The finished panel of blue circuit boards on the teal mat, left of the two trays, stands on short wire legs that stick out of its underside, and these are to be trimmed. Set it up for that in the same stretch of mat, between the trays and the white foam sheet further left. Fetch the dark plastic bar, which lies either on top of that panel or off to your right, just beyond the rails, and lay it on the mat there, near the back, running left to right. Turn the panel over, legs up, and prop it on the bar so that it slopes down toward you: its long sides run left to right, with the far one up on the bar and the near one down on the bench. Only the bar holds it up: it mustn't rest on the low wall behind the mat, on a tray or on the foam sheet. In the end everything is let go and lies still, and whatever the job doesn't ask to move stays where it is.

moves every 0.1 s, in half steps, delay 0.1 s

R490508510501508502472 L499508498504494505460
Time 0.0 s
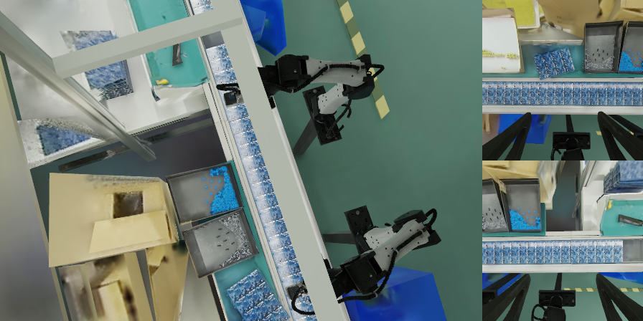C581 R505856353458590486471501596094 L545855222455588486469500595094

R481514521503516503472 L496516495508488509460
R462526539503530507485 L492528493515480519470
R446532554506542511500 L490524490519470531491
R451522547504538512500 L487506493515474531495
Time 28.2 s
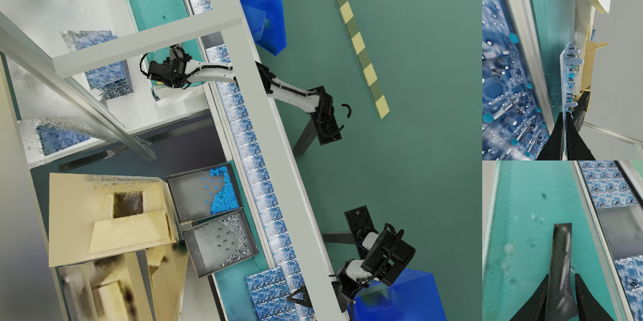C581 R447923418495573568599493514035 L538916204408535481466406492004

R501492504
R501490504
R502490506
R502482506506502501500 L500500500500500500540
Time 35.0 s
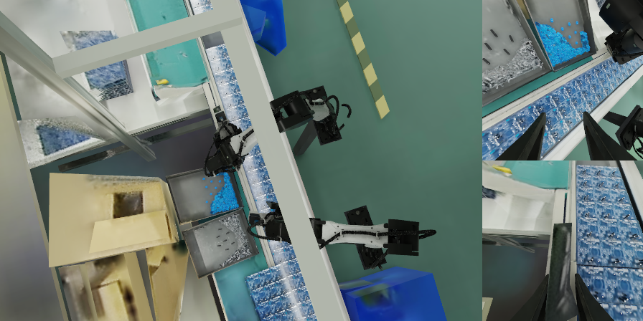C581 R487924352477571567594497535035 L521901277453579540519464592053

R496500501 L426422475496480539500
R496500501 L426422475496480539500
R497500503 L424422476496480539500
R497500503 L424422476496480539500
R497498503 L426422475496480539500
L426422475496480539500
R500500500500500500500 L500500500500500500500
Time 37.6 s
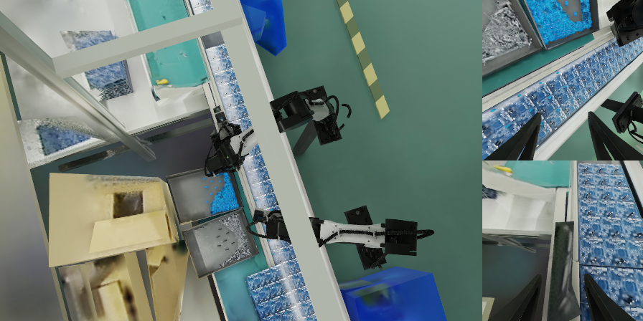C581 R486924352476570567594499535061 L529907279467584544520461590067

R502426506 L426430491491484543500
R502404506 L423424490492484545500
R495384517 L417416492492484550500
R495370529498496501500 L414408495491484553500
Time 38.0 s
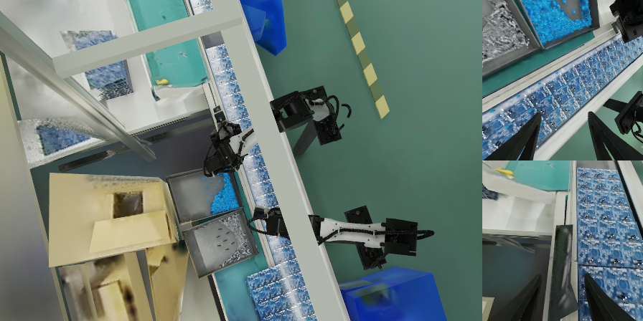C581 R486921352477570567593497535061 L529907280466585541522464591067

R493378555497492500500 L405406510493490555500
R490394577497488497500 L401406521494496556500
R490414580499484496500 L396406527497500557500
R489428578497480497500 L393414533497504554500
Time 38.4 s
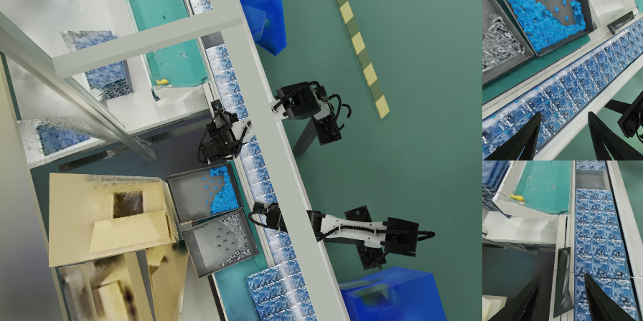C581 R483908360476572565593498536061 L527905283463584540528469591067

R483438575496478498500 L392424535499508550500
R477440570496478501500 L396430537498510548500
R471434572495478504500 L397430542499512547500
R471434572494476505500 L400428547502514547500
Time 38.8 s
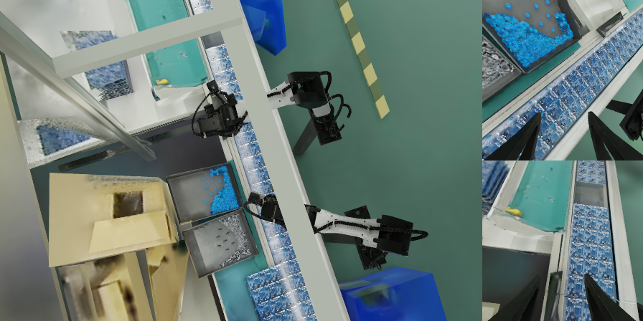C581 R482903373476574563591495542061 L522905289463583542538472588067

R473434568494476505500 L399426550503514549500
R471432569495476507500 L402428553505514547500
R468430569495476507500 L403428555506516546500
R466426566495476509500 L403426555506514546500
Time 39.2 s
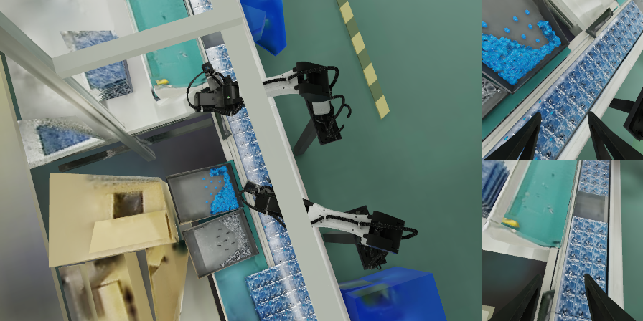C581 R480900386475577558587492548061 L518905296466582546549474583067

R460416568496476514500 L404428557506516546500
R453404569494476518500 L404428559508516545500
R451402567495476519500 L406430558508516545500
R451402570497476518500 L403432565508520545500
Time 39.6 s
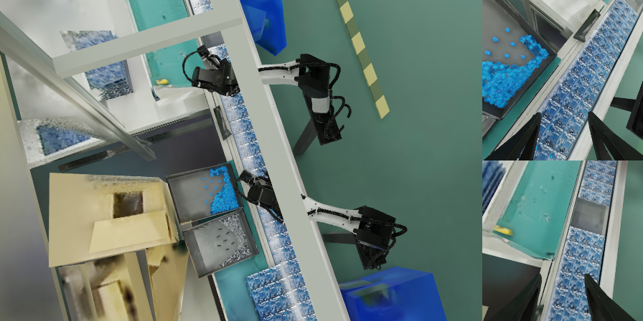C581 R478898397475581553584490553061 L515905302468581549559476577067

R452410572498474517500 L404434572507522543500
R459426548498478514500 L411434559508516542500
R463442543499480511500 L415436561509518539500
R466452540498480507500 L418440564507520538500
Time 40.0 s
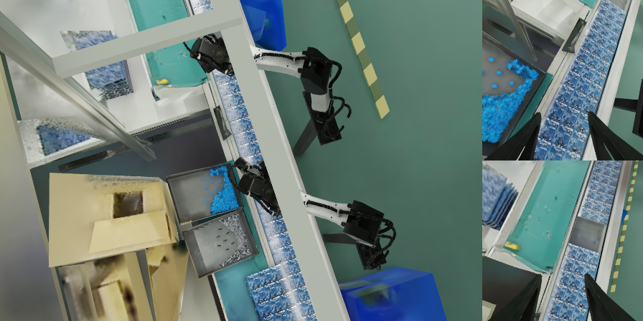C581 R474888410468581549580496559061 L508905312471579554572480567067

R469454538498482507500 L409442578507526538500
R475452536499484506500 L414448585506528536500
R484458521501488507500 L420452582505530535500
R487464506501490507500 L423454580504530533500
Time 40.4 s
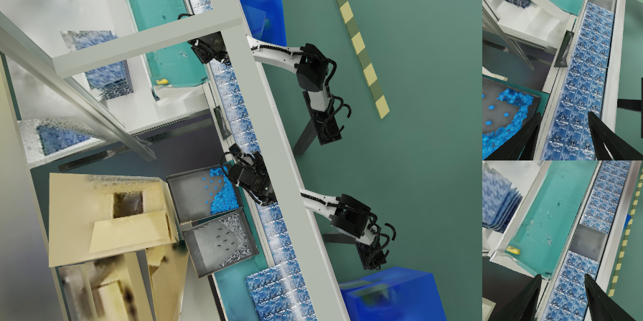C581 R470886416465582545577498564061 L502904323476577559583484554067

R489468499501492507500 L423458580505528532500
R489468499501494507500 L426464583504528530500
R490468500501496507500 L440466559506516526500
R488466502502496509500 L446472551506510523500
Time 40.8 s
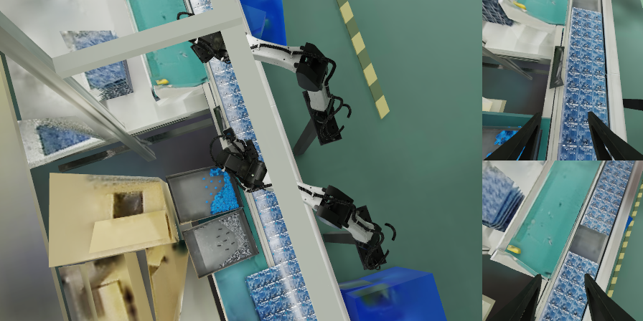C581 R470886416464582544575497566061 L496904333482576562591489540067

R488466502502496509500 L450476546508506522500
R488466502502496509500 L443468541509502524500
R488466502502498509500 L444472542509500524500
R488466502502498509500 L446472541509498521500
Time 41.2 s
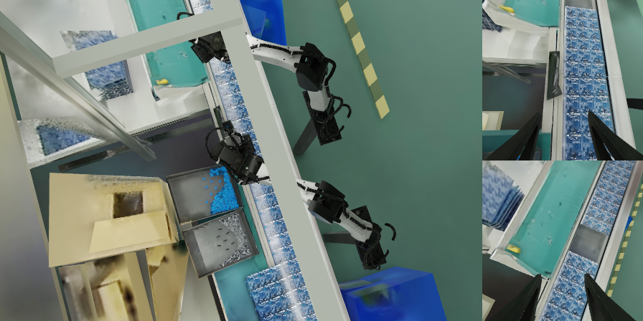C581 R470886416464583544575497566061 L494907339487577563594490531067

R488466502502498509500 L443468538510496522500
R487466503502498509500 L445468534510496522500
R487464503502498509500 L448468531510496522500
R488468502502498509500 L447466533510494522500
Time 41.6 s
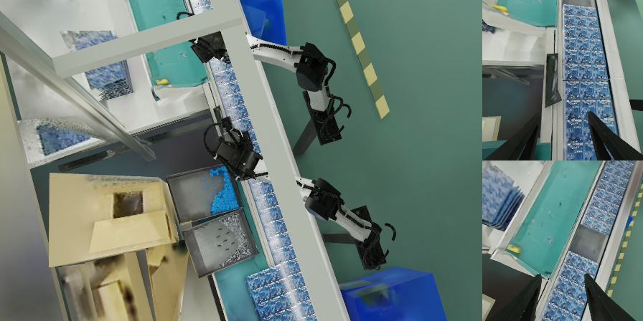C581 R470885416464582544575498566061 L493909343489577563595490529067

R493476501501498507500 L445466534510494522500
R494480499502498506500 L449464529510494522500
R494480499502498506500 L449464529510494522500
R494480502502498506500 L447466527510494522500
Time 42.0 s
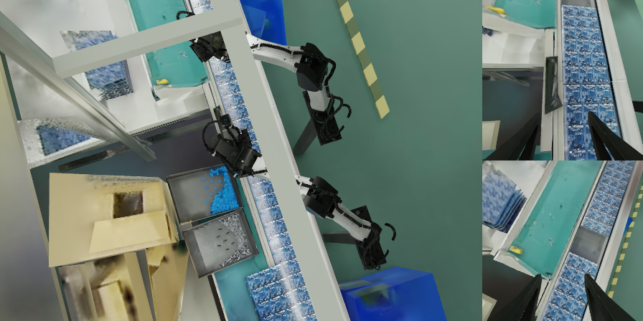C581 R469884416463582544575498566061 L492910345489577563595490528067

R494480502502498506500 L446464528510494522500
R493480501502498506500 L449464526510494522500
R494480499502498506500 L452462520509492521500
R493480501502498506500 L453460518510492522500
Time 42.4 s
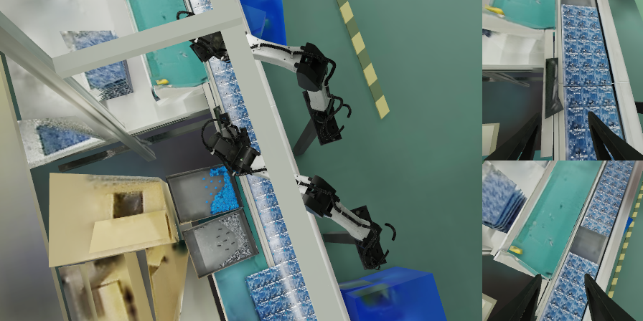C581 R469884416463582544575498566061 L492912346490577563596490527067

R494480502502498506500 L453458518510492522500
R496480501502498506500 L451458519510492522500
R494480499502498506500 L451458519510492522500
R493480501502498506500 L450458517510492522500
R494480502502498506500 L451458519510492522500
R494480502502498506500 L450458517510492522500
R494480499502498506500 L451460519510492522500
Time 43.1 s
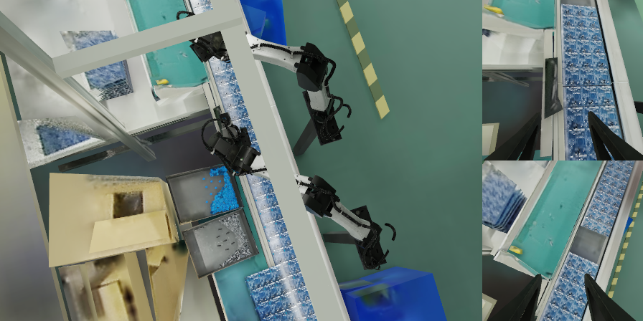C581 R469884416463582544575498566061 L492911346490577563596490527067

R494480499502498506500 L451460519510492522500
R494480499502498506500 L451460519510492522500
R494480502502498506500 L451460519510492522500
R500500500500500500500 L500500500500500500500
hold
L494498502
L478490508505496509500
L470484511506494513500
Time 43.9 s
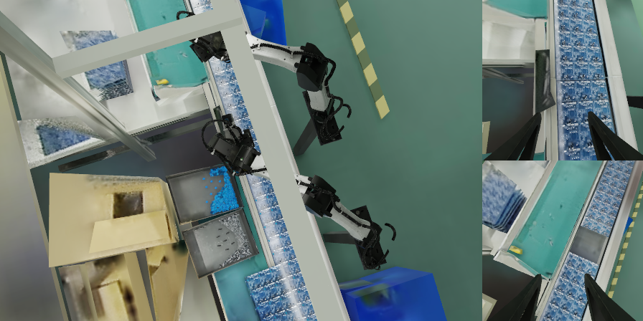C581 R469884416463582544575498566061 L496913345496579561596485525067

L466484512507494515500
L466484512507494515500
L464482513507494515500
L464482513507494515500
L464482513505492516500
L462480513507492518500
